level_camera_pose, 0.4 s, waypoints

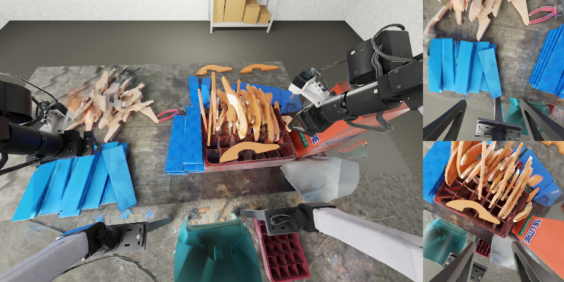R 280 340 239, -15 93 34, 81 -8 59, 61. L -378 404 155, -11 96 25, 97 5 25, 92. Camera 690, 4 90 43, 100 -4 0
R570585310485593534581492559061 L405601289489596525597505525092

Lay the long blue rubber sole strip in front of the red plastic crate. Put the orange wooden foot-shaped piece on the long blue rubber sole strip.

R556597310476593528541484590061 L403630286482598508591514540092
